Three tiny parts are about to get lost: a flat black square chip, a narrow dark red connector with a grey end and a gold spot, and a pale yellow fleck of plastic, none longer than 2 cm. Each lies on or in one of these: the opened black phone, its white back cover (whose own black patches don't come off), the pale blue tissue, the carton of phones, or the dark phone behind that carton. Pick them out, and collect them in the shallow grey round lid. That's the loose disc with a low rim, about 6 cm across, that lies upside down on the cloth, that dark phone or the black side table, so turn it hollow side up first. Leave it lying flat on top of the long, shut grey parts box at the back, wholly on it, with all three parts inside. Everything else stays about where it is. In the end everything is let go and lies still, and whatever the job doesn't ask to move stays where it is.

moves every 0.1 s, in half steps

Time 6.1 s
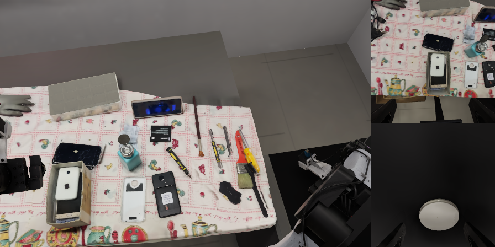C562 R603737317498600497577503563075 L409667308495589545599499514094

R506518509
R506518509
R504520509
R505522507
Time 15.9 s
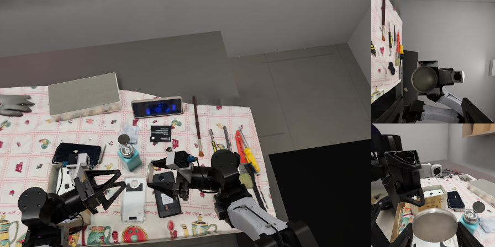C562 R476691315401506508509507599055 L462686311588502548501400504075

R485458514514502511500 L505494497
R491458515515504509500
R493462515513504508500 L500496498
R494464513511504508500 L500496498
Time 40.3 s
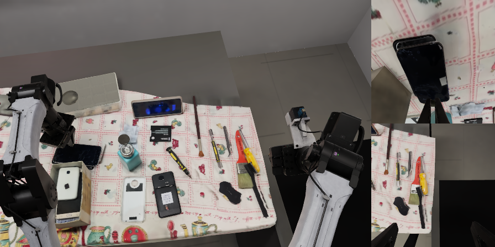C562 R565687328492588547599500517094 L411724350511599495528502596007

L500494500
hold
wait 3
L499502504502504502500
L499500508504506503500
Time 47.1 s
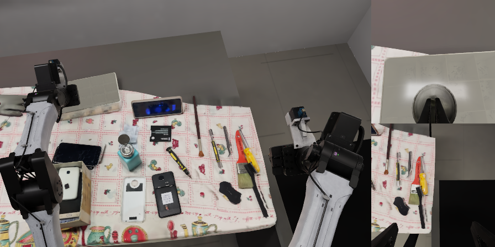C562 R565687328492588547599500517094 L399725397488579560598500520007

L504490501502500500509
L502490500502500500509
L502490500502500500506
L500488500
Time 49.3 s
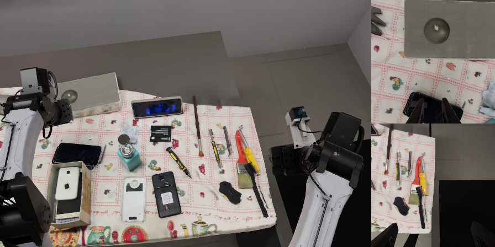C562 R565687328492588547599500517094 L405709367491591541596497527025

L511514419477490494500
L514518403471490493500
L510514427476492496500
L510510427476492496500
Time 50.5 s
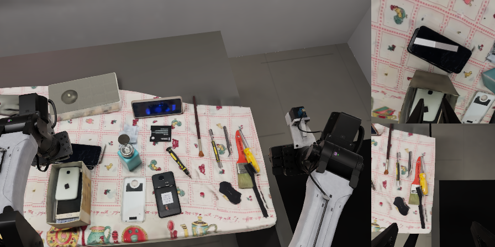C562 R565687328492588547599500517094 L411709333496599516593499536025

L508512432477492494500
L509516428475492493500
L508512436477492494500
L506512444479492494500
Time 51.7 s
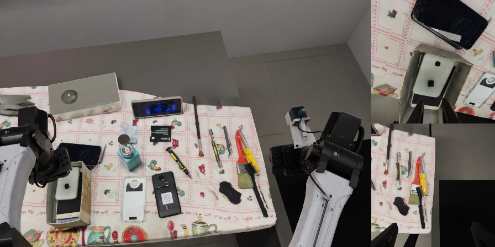C562 R565687328492588547599500517094 L414709320498600504592500540025

L502510476487496495500
L502510480489496496500
L502510480489496496500
L502510480489496496500
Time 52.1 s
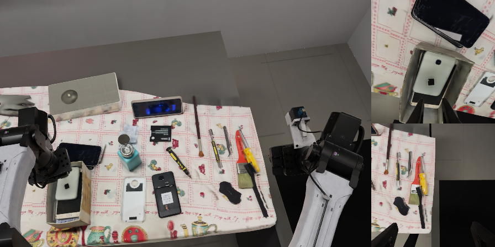C562 R565687328492588547599500517094 L414709319498600503592501540025

L501510484489496496500
L500510488492498497500
L501508494494498497500
L500508498
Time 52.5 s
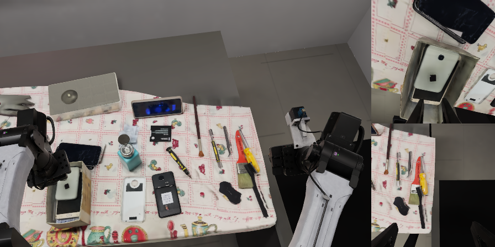C562 R565687328492588547599500517094 L414709317499600500591501541025

L500508500
L500508502
L500506502
L500504502
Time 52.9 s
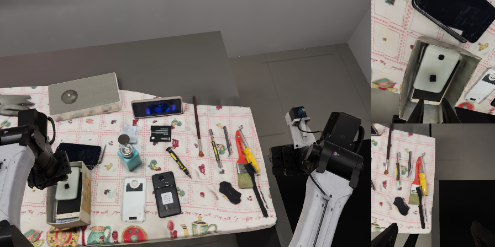C562 R565687328492588547599500517094 L414710317500600499591501542025

hold
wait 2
L500520500
L500538500
L500548500
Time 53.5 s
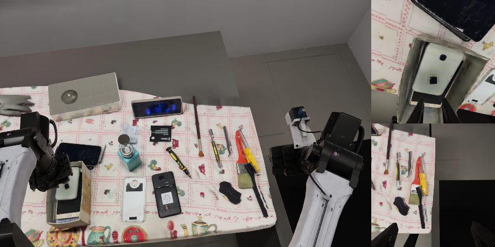C562 R565687328492588547599500517094 L414714315500600497591501542025

L499532506
L498524512506500501500
L497522514506500501500
L498524510
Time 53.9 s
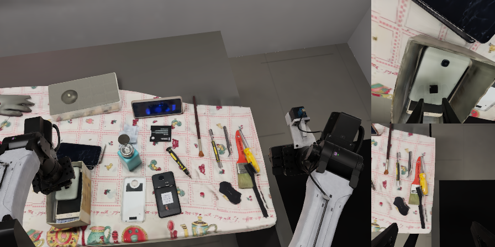C562 R565687328492588547599500517094 L414719315500600498591501542025

L499522508
L499516506
L501516506
L501516506
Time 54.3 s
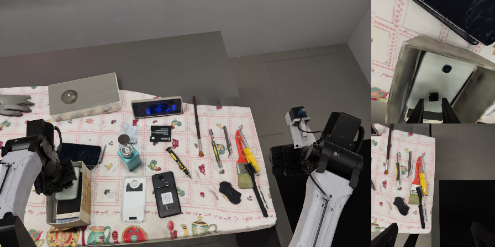C562 R565687328492588547599500517094 L414721315500600498591501542025

L499518506
L499514506
L501512506
L501510504
L501510504
L499510504
L501510504
L501510504
L501510504
L502510502
L501510504
L502510502
L502510502
L502510502
L502510502
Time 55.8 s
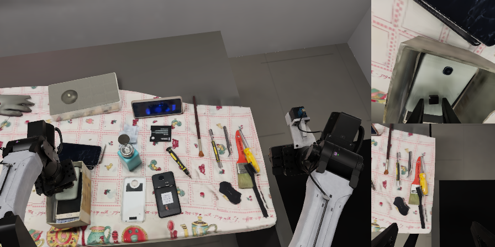C562 R565687328492588547599500517094 L414722315500600498591501542025

L502510502502502500483
L502510502502502500483
L505510505502502498491
L507510505
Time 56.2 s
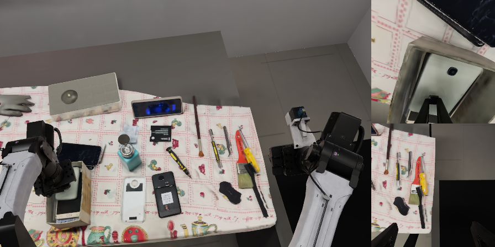C562 R565687328492588547599500517094 L413722315498600498591502542012

L509510506
L509510506
L507492505500502498504
L508476503
L508440503
L507406507
L505414507
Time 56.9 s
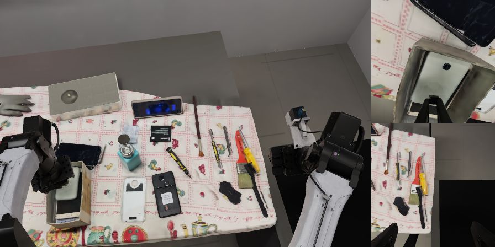C562 R565687328492588547599500517094 L413716317499600499591501542012

L505442497
L507472483
L507476485
L505476493
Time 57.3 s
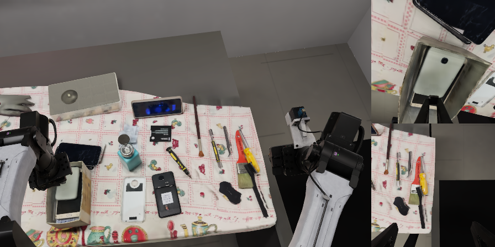C562 R565687328492588547599500517094 L413713316500600497591502542012

L505476497
L504478501
L502480502506502501500
L502484502506502501500
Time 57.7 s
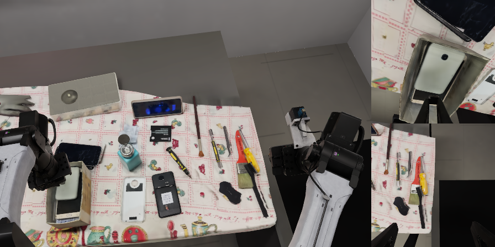C562 R565687328492588547599500517094 L413712316500600497591502542012

L502488502
L499494504
hold
hold
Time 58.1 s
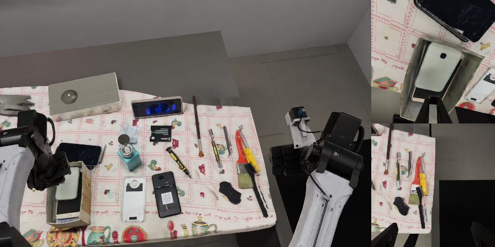C562 R565687328492588547599500517094 L413710316499600499591501542012

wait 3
L499502504
L499502508
L497502526506502501500
L494504542510504502500
L490508565513506505500
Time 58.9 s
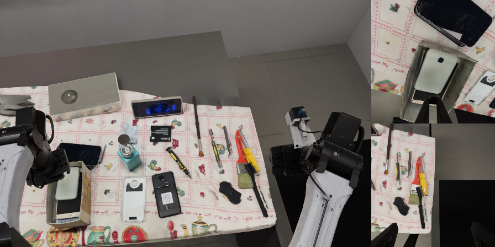C562 R565687328492588547599500517094 L413709319498600503591500542012

L488514585517508505500
L488516577515506505500
L487516581517508507500
L484512587519508508500
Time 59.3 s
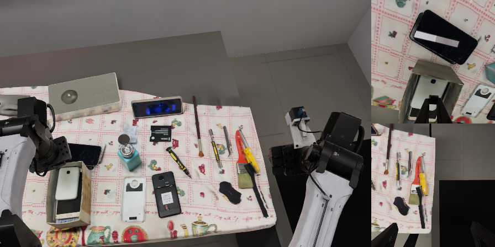C562 R565687328492588547599500517094 L412709330497599511592499539012

L484512597521508510500
L481514602523508510500
L481514602523508510500
L479514600523508510500
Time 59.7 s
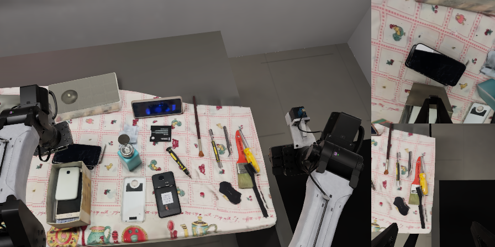C562 R565687328492588547599500517094 L410709344495597522594497535012

L479512604524508511500
L478514606524510513500
L481514604524510513500
L480516606524508513500
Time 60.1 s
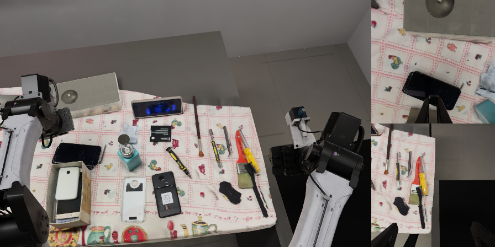C562 R565687328492588547599500517094 L408710358493594534595496530011

L478518606524508513500
L478518606526508513500
L476524605526508513500
L476526605526508513500
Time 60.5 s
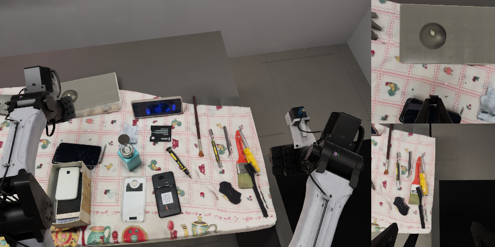C562 R565687328492588547599500517094 L406711372491589544597497526011

L478526606526508513500
L478530606526508511500
L481536604526508511500
L483530580523506510500
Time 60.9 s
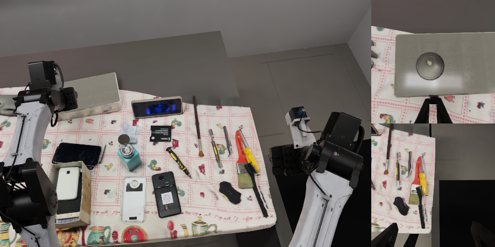C562 R565687328492588547599500517094 L403715386489584554598498522011

L486534567519504510500
L487536557517502507500
L489538551515502507500
L490542541511502506500
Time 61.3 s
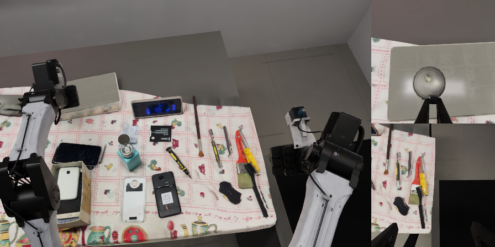C562 R565687328492588547599500517094 L402719391489580558598499520011

L493536529509502504500
L494530523508500503500
L494526519506500503500
L495530513
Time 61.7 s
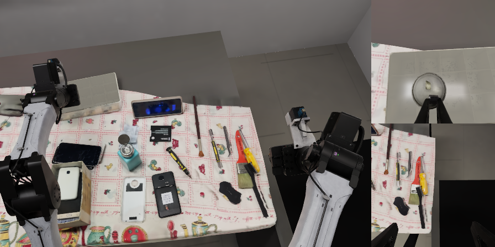C562 R565687328492588547599500517094 L402720394488578561598499520011

L496532511
L496532509
L496532511502500502514
L496532511502500502509
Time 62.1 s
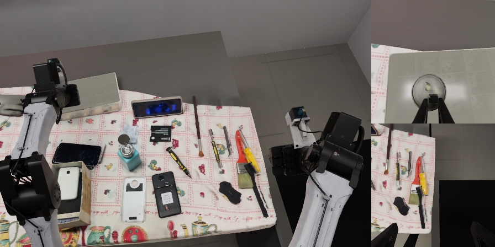C562 R565687328492588547599500517094 L402720394488578562598499520019

L497530508
L498522502
L498512500
hold
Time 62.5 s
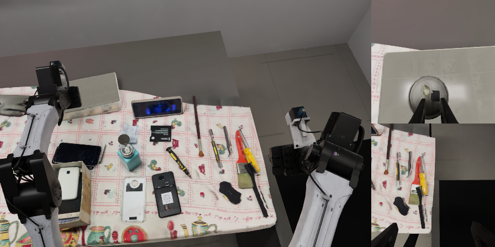C562 R565687328492588547599500517094 L402724395488578562598500520020

hold
L500486498
L501470496
L506460491
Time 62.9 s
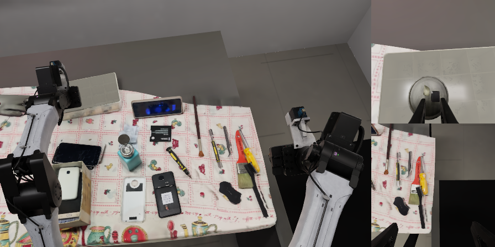C562 R565687328492588547599500517094 L402724395488578561598500520020

L510450488
L528438471
L543422455
L546414450
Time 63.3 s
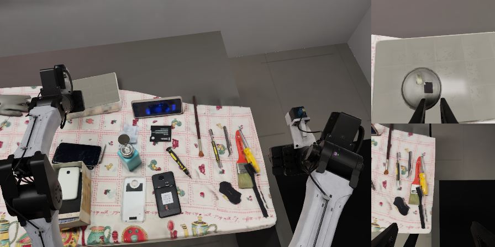C562 R565687328492588547599500517094 L406724390489581558598501518020

L550404450510496502500
L548410450512494500500
L550422440510492500500
L534432458510492500500
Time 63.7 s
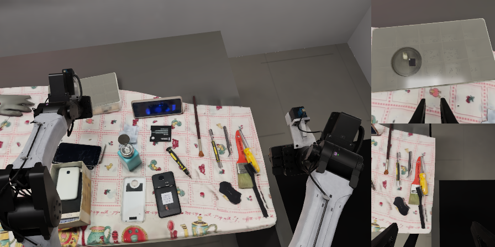C562 R565687328492588547599500517094 L416717380489581557599502516020

L534430459512492500500
L537430456513492498500
L545432441511492498500
L530432459511492498500
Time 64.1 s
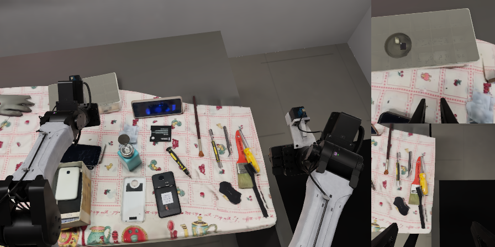C562 R565687328492588547599500517094 L423714373489581558599502516020

L536432460511492498500
L539440452507490497500
L549448434502490498500
L532450447502490498500
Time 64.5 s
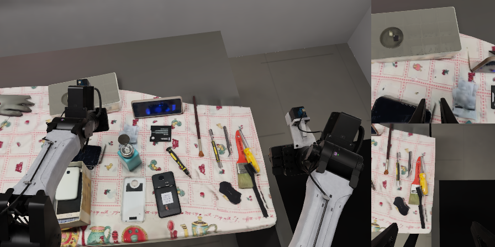C562 R565687328492588547599500517094 L431710366489580559599501516020

L537454444499490496500
L536462438493486495500
L541472420485484493500
L528472434489486496500
